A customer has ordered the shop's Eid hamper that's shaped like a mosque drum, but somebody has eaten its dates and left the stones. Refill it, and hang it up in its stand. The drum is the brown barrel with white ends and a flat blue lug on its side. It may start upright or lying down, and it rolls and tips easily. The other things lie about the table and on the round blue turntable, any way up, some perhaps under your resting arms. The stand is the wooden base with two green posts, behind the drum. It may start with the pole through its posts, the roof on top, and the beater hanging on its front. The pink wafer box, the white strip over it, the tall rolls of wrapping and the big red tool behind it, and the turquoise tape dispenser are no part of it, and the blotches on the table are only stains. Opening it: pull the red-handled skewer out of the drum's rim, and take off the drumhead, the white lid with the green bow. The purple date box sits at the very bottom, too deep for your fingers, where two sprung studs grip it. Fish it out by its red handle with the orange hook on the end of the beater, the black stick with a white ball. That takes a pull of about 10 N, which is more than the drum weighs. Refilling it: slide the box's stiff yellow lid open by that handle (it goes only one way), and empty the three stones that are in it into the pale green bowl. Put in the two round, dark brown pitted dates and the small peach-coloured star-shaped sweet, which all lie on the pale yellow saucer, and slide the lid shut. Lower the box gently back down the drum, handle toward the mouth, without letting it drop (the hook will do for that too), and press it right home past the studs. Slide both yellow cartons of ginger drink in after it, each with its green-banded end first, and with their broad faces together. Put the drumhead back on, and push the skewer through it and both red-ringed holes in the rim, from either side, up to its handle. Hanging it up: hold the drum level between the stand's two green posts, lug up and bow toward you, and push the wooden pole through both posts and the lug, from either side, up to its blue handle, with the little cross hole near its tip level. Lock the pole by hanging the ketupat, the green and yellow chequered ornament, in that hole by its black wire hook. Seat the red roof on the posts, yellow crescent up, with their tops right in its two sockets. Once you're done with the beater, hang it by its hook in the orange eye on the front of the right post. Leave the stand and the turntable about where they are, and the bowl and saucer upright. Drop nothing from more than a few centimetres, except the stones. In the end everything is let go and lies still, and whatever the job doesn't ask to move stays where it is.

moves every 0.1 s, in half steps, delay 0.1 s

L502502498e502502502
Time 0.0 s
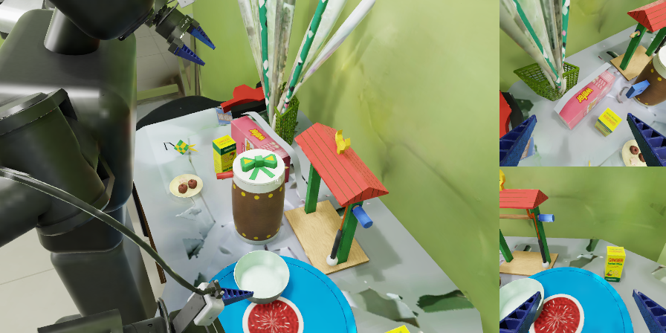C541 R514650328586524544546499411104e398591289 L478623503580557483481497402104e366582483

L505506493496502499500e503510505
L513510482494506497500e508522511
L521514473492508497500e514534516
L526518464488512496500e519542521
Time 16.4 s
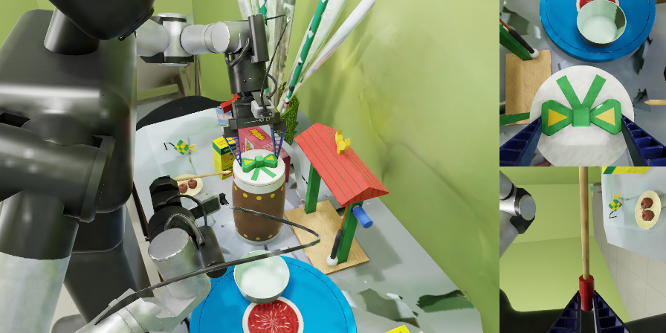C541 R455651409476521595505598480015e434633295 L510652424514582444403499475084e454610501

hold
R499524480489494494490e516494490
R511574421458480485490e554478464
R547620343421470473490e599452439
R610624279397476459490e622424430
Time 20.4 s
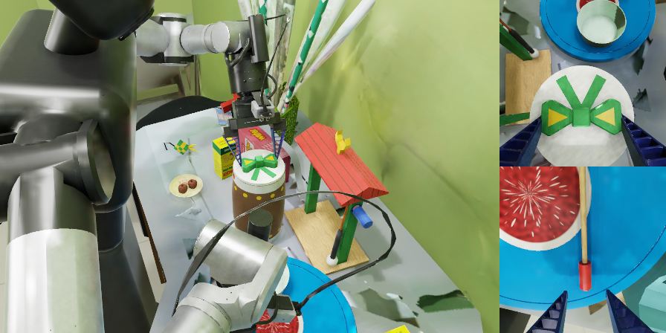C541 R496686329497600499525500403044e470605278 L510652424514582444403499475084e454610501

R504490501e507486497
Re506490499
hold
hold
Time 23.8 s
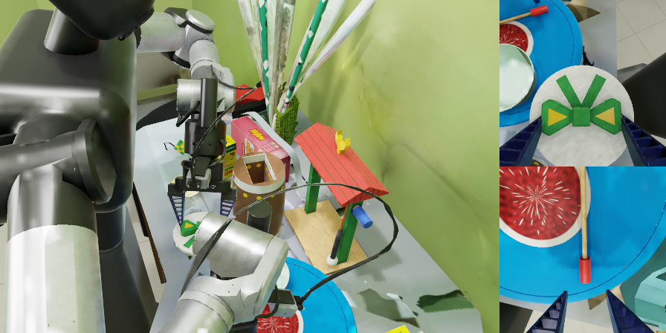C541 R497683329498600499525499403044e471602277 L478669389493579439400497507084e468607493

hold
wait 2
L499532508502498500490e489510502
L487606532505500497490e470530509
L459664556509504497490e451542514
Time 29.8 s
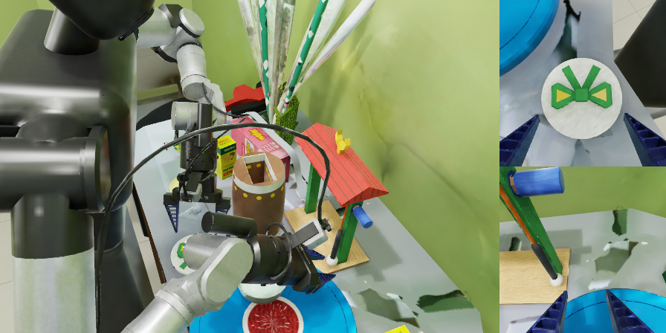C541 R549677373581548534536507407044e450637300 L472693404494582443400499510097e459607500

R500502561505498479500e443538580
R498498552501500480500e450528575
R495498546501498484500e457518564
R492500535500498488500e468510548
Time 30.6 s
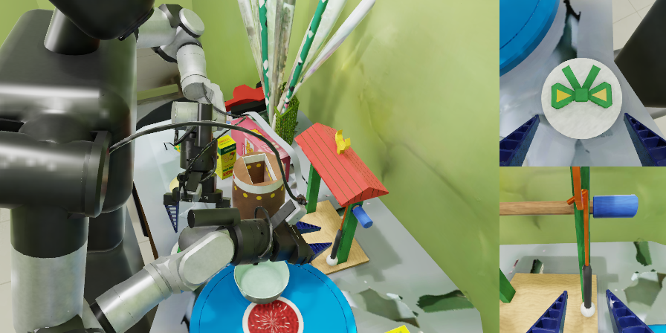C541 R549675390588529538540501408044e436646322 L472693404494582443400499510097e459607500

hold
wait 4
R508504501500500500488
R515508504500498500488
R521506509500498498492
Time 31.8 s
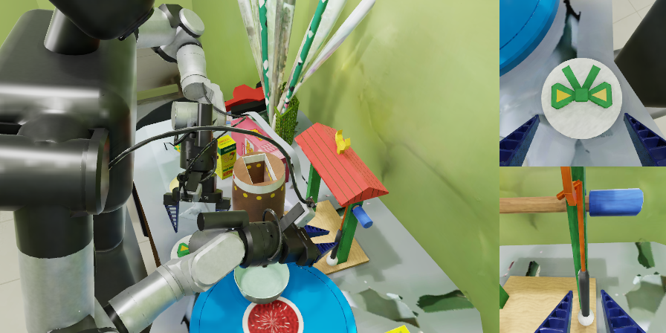C541 R553678391588529539540502408033e441647321 L472693404494582443400499510097e459607500

R516506513
R517506511
R519502509
R511500506500500500467e521498497
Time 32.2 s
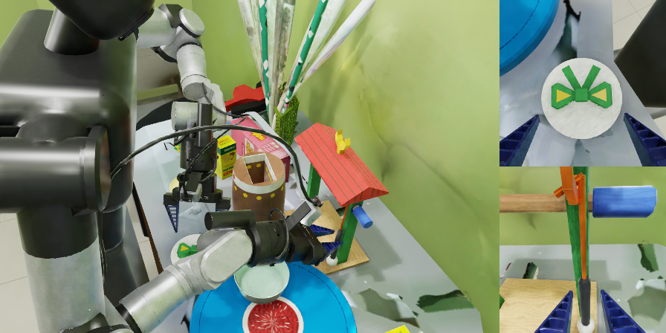C541 R557679393587529539541500409033e446647322 L472693404494582443400499510097e459607500

R503498505500500500468e513498494
R499500504500498500482
R499500504500498500488
R499500504500500500488
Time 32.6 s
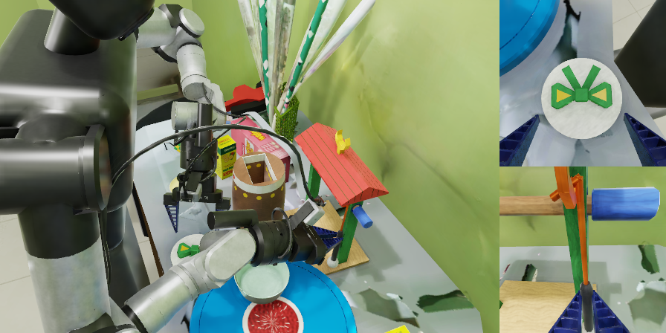C541 R558679393587529539541501409013e449647321 L472693404494582443400499510097e459607500

R499500504500500500488
R500494502
R500490502
R500486502
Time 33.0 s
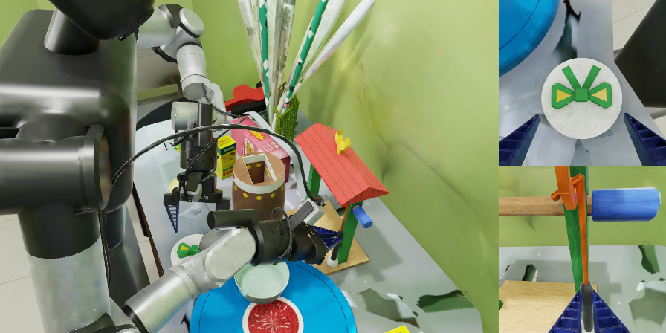C541 R558679393587529539541501409012e449647321 L472692404494582443400499510097e459607500

R499484504
R500490498
R501494494500498502490
R502496490e518492477
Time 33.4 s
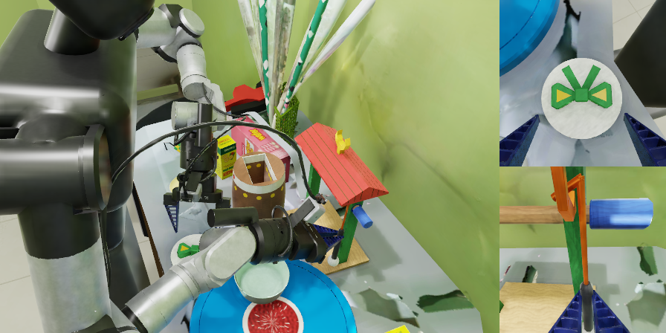C541 R558677393587529539541501409012e449647320 L472692404494582443400499510097e459607500

R503494492
R501496496498500500490
R499496496
R499496496500500502490
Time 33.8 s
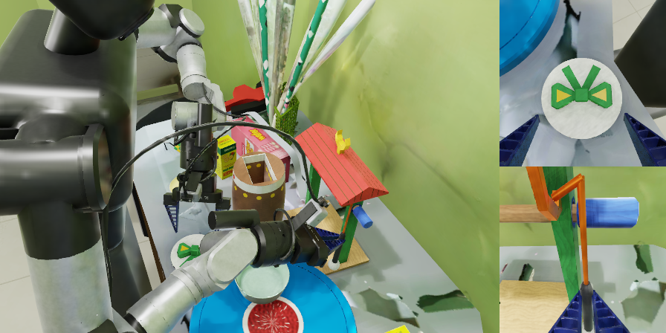C541 R559677390587531539541501409012e451645316 L472692404494582443400499510097e459607500

R499498494
R501496494
R501496494500498502490
R501496492e511494483
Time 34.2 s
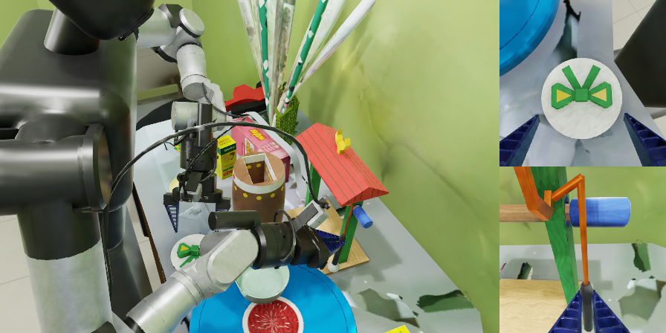C541 R558677388586532539540501409012e452645315 L472692404494582443400499510097e459607500

R503494492
R501496496500500502490
R501496496
R500496500
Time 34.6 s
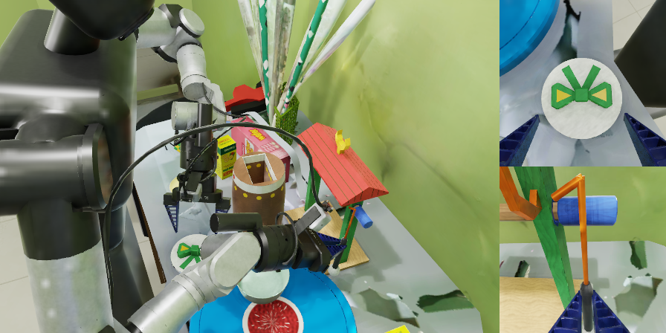C541 R559677386586533538540501409012e453644312 L472692404494582443400499510097e459607500

hold
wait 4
R496494501513492508490
R492490501526486516490
R497484493528484515490
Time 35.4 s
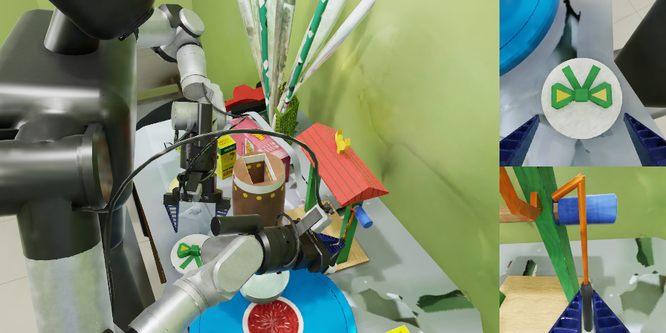C541 R557677387583535544544510411012e455641308 L472692404494582443400499510097e459607500

R496484497530484515490
R497490493530486517490
R495492495529486519490
R493492493527484519490
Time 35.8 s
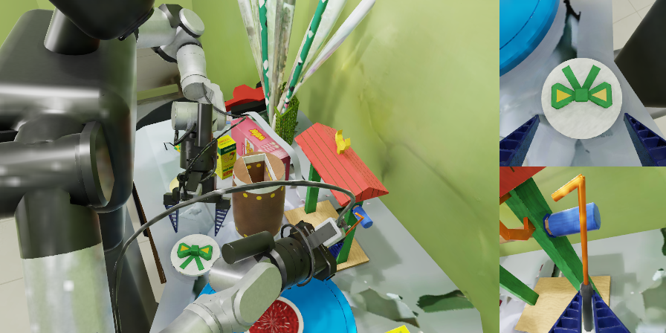C541 R556674387572532561551536422012e462632296 L472692404494582443400499510097e459607500

R495492493528484517490
R495494491528484517490
R493496491528484517490
R494496489528486517490
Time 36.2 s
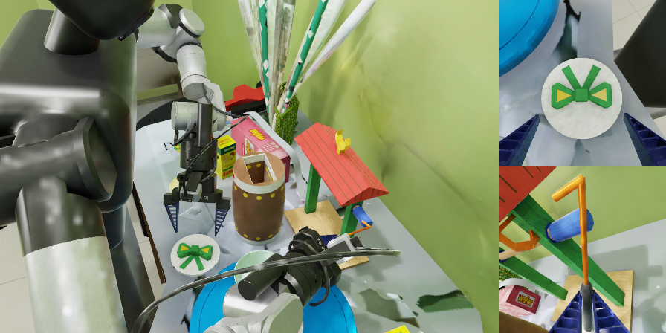C541 R554671386560525576553559439012e472621288 L472692404494582443400499510097e459607500

R491496491527486519490
R497500491515492510490
R503504494
hold
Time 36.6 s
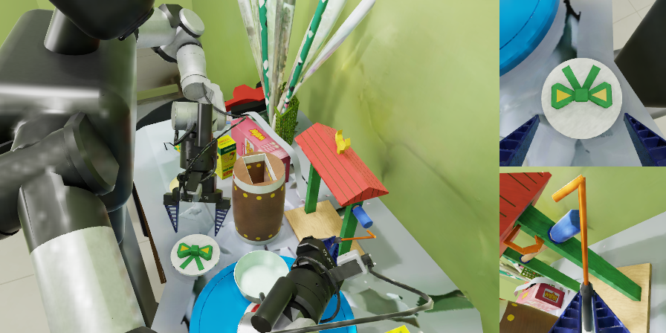C541 R553670385552518584551572453012e478615288 L472692404494582443400499510097e459607500

hold
R502496498502500502490e502498500
R503488494507500505490e500496498
R504476488513500506490e497496495
R503468482517500509490e493498493
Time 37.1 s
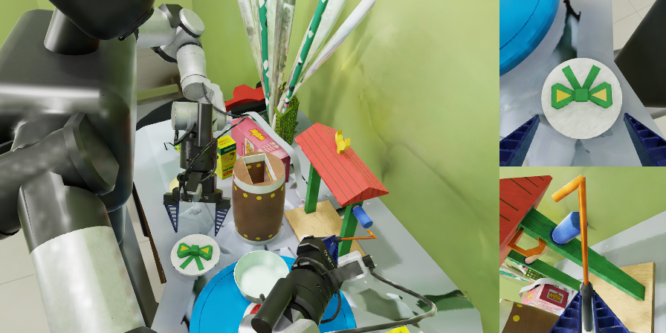C541 R552669385551517584550574455012e478615288 L472692404494582443400499510097e459607500

R500466478520498513490e489496492
R494464475521496518490e489496490
R488466472521494520490e487496490
R484468471521490520490e489496490
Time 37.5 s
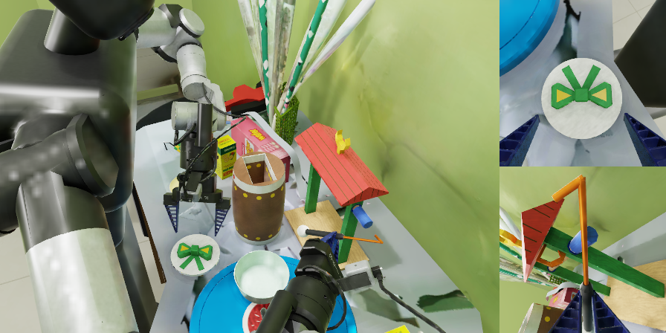C541 R551661381547508588541586470012e476614286 L472692404494582443400499510097e459607500

R480474473517490521490e489496492
R480480473513492520490e489496490
R479486476511492518490e491496493
R485492481506492515490e495498495
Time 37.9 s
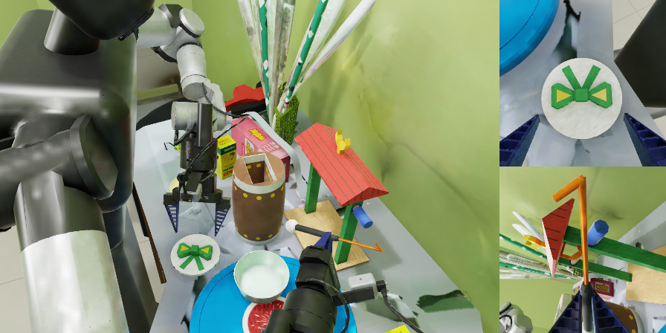C541 R546656376539503592529594484012e474613284 L472692404494582443400499510097e459607500

R492496487503496509490e496498497
R499496492e498498498
hold
hold
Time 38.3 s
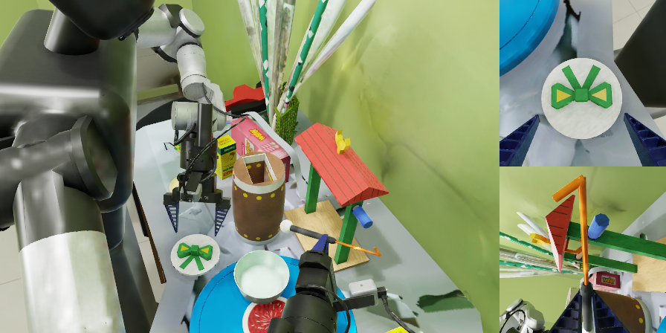C541 R544655374536503593524596487012e473613283 L472692404494582443400499510097e459607500

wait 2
R499496504502498502490e502500502
R496482515506494503490e503504505
R493464533509490506490e505510509
R489446545515486508490e504516513
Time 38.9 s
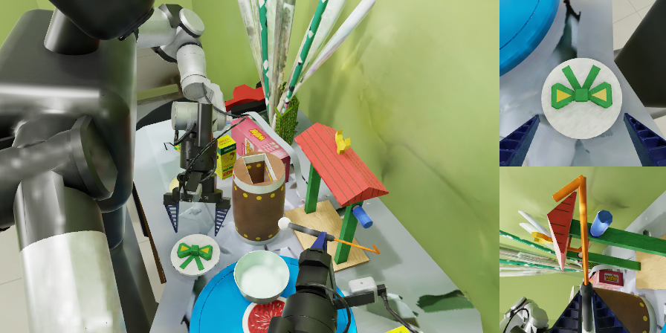C541 R543654375535503594523597489012e473613284 L472692404494582443400499510097e459607500

R484432550517482511490e505520517
R482430550515480510490e507520517
R483430546513482510490e507520519
R484434540510482512490e505520519
